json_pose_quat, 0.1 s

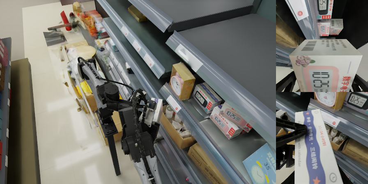R 133 -24 194, 68 49 -55, 61 -79 5, 53. L 155 32 182, 77 -64 -1, 0 -2 100, 93. Camera -91 -382 823, 28 62 -73, 91 -41 0
{"right": {"position": [0.133, -0.024, 0.194], "rotation": [0.133, -0.829, -0.296, -0.455], "gripper": 0.053}, "left": {"position": [0.155, 0.032, 0.182], "rotation": [0.635, 0.646, 0.297, 0.301], "gripper": 0.093}}

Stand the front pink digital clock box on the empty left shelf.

{"right": {"position": [0.134, -0.024, 0.195], "rotation": [0.130, -0.828, -0.296, -0.458], "gripper": 0.036}, "left": {"gripper": 0.090}}
